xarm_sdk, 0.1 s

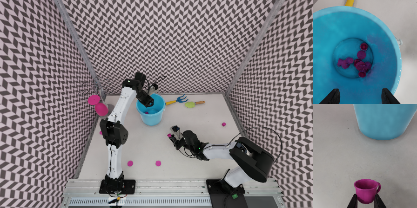R 275 -19 78, 57 64 -52, 71 -70 -8, 21. L 449 126 238, 26 -36 -89, -77 -63 3, 51. Camera -102 65 887, 64 2 -77, 0 -100 -2
right.set_servo_cartesian([275.3, -18.8, 77.9, -171.6, -58.5, 38.1])
right.set_gripper_position(196)
left.set_servo_cartesian([449.1, 126.0, 238.4, 177.9, -26.4, -49.8])
left.set_gripper_position(467)

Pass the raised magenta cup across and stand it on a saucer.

right.set_servo_cartesian([276.7, -10.5, 118.6, -161.2, -68.7, 16.9])
right.set_gripper_position(138)
left.set_servo_cartesian([447.4, 120.1, 227.7, 177.1, -24.7, -48.9])
left.set_gripper_position(472)
